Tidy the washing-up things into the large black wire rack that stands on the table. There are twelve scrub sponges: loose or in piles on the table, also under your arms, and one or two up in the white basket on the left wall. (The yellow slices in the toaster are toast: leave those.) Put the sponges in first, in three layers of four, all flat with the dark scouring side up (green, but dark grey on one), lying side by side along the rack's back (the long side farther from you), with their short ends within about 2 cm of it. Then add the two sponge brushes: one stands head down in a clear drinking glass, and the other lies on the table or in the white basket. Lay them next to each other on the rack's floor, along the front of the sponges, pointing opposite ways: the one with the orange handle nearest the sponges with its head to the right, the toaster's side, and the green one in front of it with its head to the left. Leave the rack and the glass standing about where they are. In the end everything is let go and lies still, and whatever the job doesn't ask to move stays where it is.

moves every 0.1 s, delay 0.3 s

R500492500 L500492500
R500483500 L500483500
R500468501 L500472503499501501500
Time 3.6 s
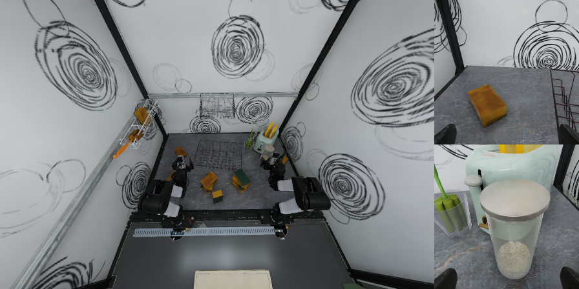C550 R597694378509528596599504490092 L439684372486507599599504514093

R501456503 L501465507498502503500
R504455503498503503492 L502478514491505507500
R508463500493506505491 L502496517483508512500
R513478496486509508485 L501510518477510515500
R516490492481512510489 L503514515476513515500
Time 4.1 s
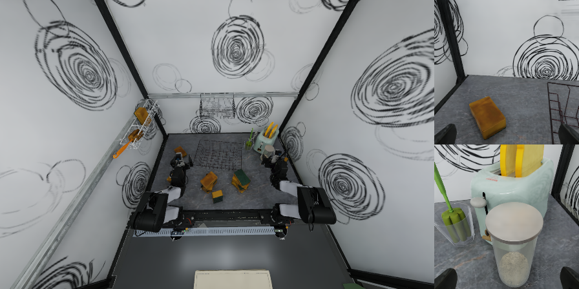C550 R597680378509523597599504490089 L439671374487503599599504513093

R519502487478515512490 L504510510477515514500
R520508483477516512500 L505508505478517513500
R521512480476517511500 L505506500478518512500
R521512478477518511500 L505505496479519510500
R520512477478519510500 L505503490479520508500
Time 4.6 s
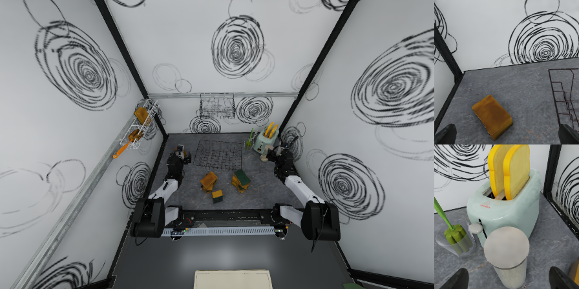C550 R601671378515537592597511480071 L438672380494524597598520501093

R519516476478519509500 L506502486479521507500
R519519474477520508500 L508501479479522504500
R520518473477520507500 L510500474479524502500
R520517473478521506500 L512499467480524499500
R520517473479521505500 L514496462480525496500
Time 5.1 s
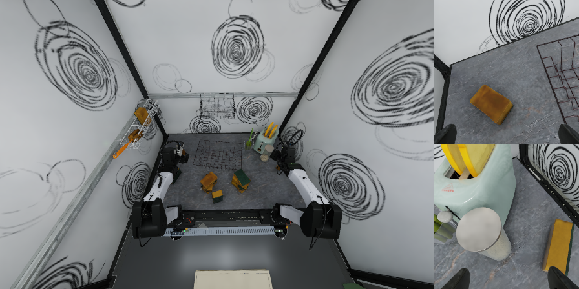C550 R607675372526563573589515456070 L437671379510548587592528474093

R519522473479520504500 L518493457482525493500
R519523475481519502500 L520490456484524491500
R516518479485516501500 L520492461487520491500
R513516488490511500500 L519493466490517490500
R512512496494508500500 L517493472493514491500
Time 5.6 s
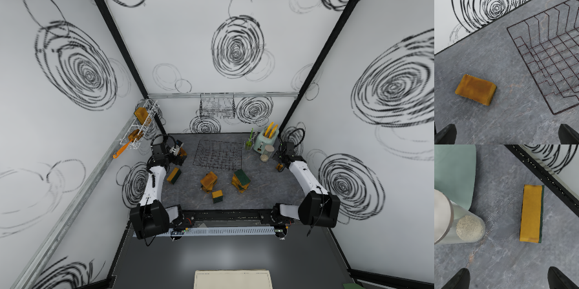C550 R613683365533581547576507435070 L439667369529564571583519448093

R511511501497505499500 L514491476495511491500
R510509503498504499500 L513489481497509492500
R508507504500503499500 L511488484498508493500
R507507504499503499500 L510488487499507494500
R506508503 L508488488499506494500
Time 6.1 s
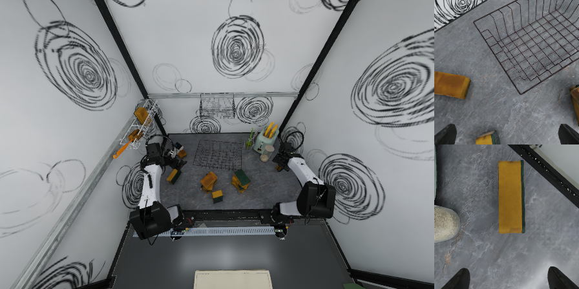C550 R616690363535586536570501429070 L442665360542568560577508436093

R506509502 L508488489499505494500
R506508501 L507488489499505494500
R506508500499502500500 L507489491500505494500
R505506499 L506490493500504495500
R504504498 L506492495500503496500
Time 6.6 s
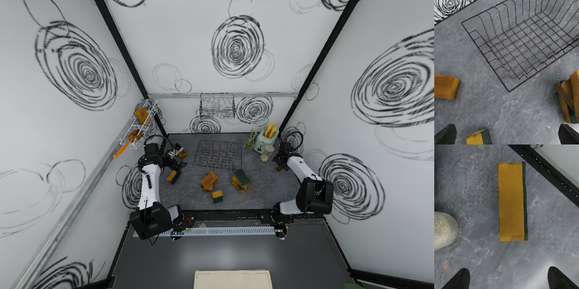C550 R617693365535587535570501428070 L444664357548567556574504433093

R502503498 L505492497501503496500
R501502498 L504492498501502496500
R501502498 L504492498501502496500
R501502498 L503494498501502497500
R501502498 L503496499
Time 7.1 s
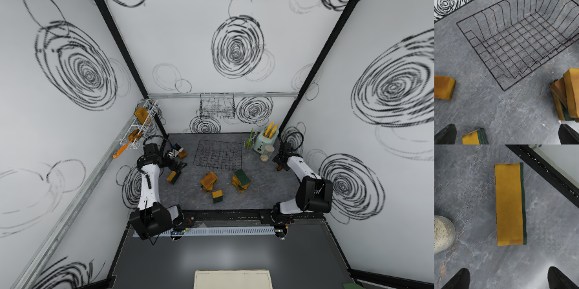C550 R618694365536587535569501427070 L445663355551567554572502431093

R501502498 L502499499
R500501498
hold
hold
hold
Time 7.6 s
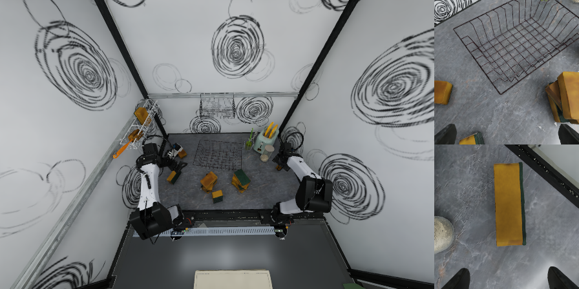C550 R619694365536587534568501427070 L446661355553565554571500430093

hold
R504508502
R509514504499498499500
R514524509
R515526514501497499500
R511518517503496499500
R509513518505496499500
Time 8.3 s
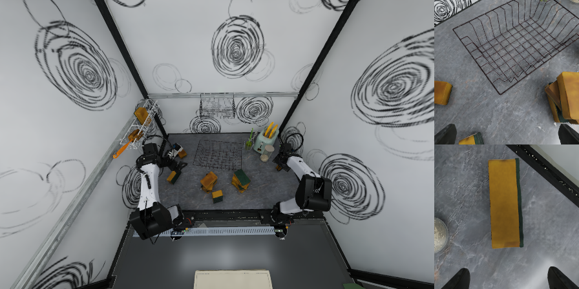C550 R620698364536588532568499426070 L446661354554565554571500429093

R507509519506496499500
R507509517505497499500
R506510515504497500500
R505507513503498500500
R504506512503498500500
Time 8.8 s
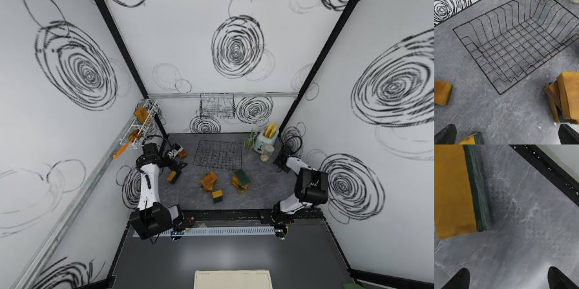C550 R625707367536588531569498427070 L446661354554565554571500429093

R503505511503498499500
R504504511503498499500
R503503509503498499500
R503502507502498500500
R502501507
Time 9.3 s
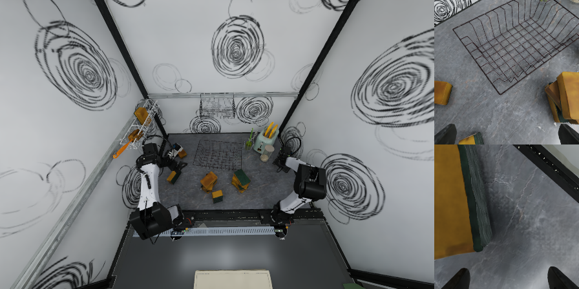C550 R626711370536588532569499427070 L446661354554565554571500429093

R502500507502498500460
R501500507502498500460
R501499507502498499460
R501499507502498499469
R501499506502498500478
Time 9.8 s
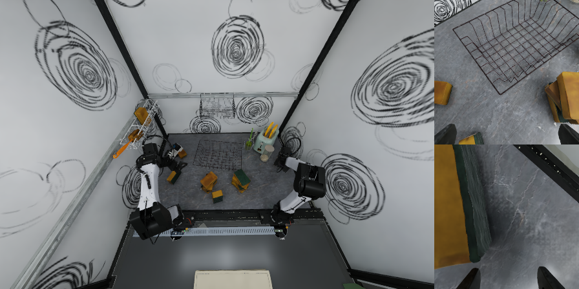C550 R627713370536588532569499427031 L446661354554565554571500429093

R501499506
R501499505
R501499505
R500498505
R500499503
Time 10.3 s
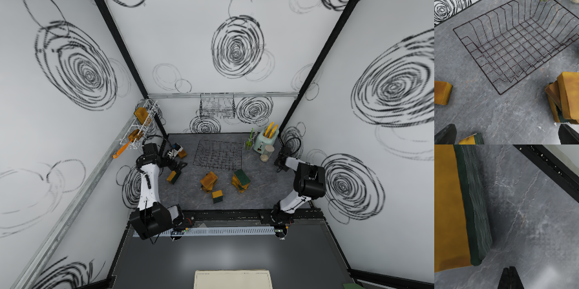C550 R627713371536587533569499428000 L446661355554565554571500429093

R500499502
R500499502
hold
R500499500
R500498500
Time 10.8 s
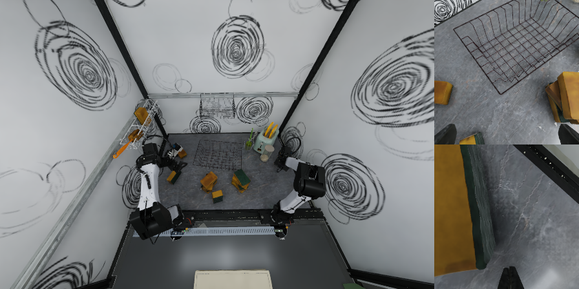C550 R627713372535587535570500429000 L446661355553565554571500430093

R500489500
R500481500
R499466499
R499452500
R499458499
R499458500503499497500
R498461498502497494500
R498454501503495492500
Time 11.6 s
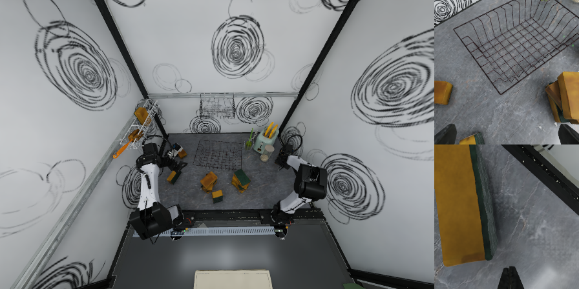C550 R627705373535587535570500429000 L446661355553565554571500430093

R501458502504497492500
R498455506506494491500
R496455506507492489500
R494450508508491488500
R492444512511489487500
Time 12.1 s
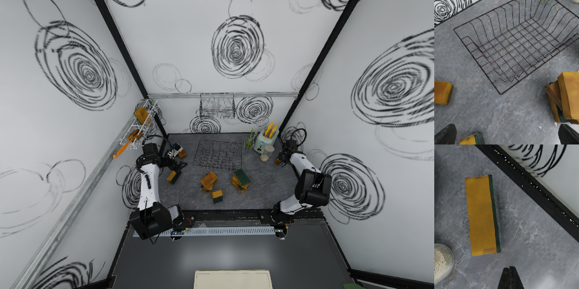C550 R628692374538583540572500431000 L446661355553565554571500430093

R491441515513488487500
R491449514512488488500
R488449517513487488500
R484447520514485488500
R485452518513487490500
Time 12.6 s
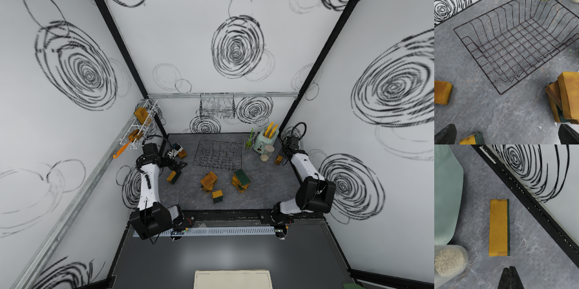C550 R625678377541575553581497441000 L446661355553565554571500430093

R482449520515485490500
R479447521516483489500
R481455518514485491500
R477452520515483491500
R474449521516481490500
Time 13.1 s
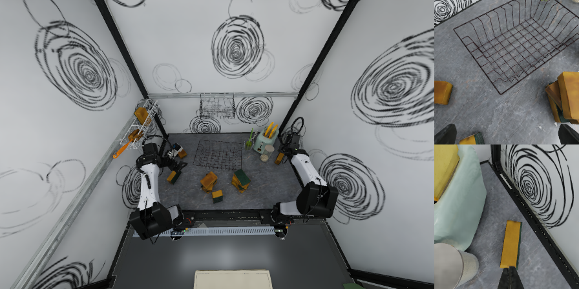C550 R620666383538563567590492456000 L446661355553565554571500430093

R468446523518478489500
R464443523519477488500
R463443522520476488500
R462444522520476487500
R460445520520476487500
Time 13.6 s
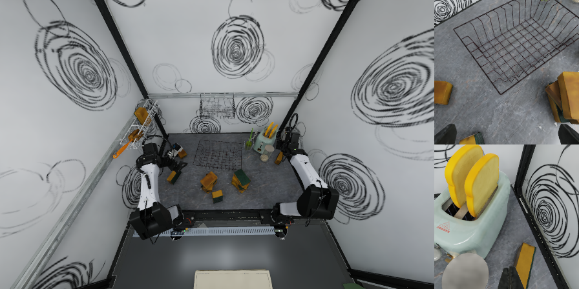C550 R612657390528552581596486476000 L446661355553565554571500430093

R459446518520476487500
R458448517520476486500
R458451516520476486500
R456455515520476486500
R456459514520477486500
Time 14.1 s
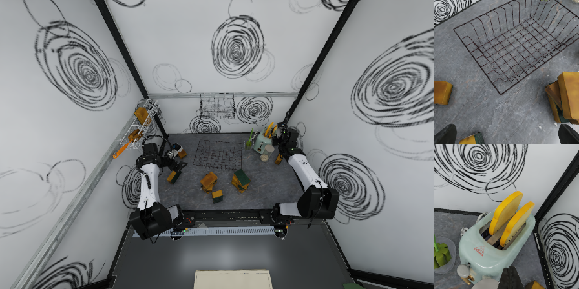C550 R601647397511537592597475498000 L446661355553565554571500430093

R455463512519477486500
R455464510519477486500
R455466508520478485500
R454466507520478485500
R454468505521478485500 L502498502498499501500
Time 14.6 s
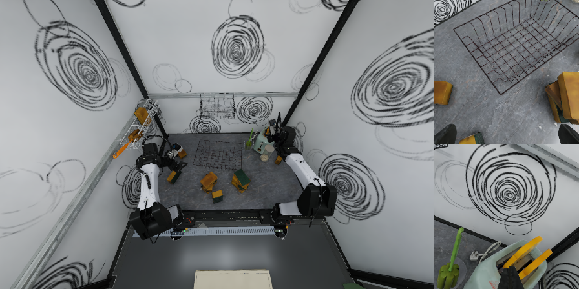C550 R587639402490522597589458518000 L446661355553565554571500430093

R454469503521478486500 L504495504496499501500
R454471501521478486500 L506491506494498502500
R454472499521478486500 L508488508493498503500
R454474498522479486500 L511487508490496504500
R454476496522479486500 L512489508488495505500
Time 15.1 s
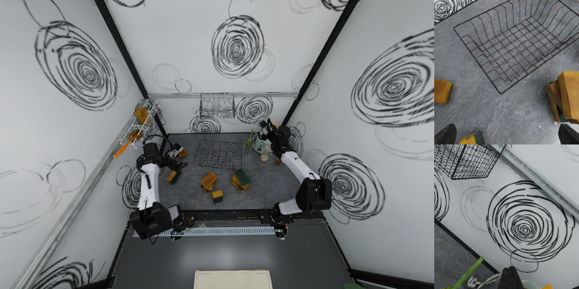C550 R572636405468510594573440531000 L446661355553566553571500430093

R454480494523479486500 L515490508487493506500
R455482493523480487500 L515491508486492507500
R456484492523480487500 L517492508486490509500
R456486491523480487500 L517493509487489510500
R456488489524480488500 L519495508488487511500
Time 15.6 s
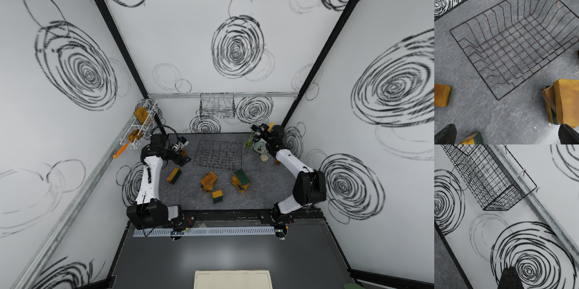C550 R556634407444500583551421534000 L454655360547575547571499430093

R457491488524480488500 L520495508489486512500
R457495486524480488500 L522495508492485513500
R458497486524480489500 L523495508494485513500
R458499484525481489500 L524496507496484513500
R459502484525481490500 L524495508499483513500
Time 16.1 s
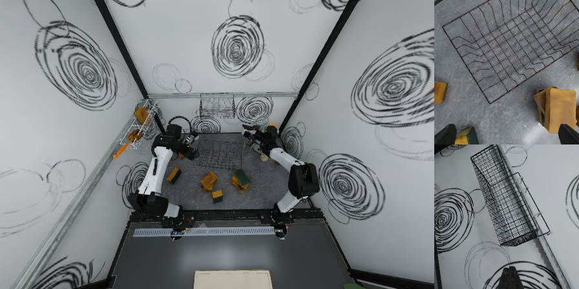C550 R543637405428494569532409526000 L465651364536584541575500434093

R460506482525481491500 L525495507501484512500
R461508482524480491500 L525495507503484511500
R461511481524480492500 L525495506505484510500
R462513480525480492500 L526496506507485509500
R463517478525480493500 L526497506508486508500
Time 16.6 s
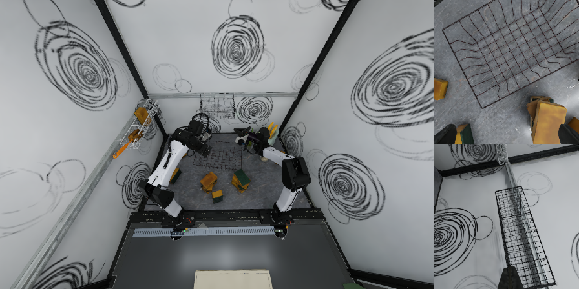C550 R528643402413491548514401508000 L480649366520588542581510442093

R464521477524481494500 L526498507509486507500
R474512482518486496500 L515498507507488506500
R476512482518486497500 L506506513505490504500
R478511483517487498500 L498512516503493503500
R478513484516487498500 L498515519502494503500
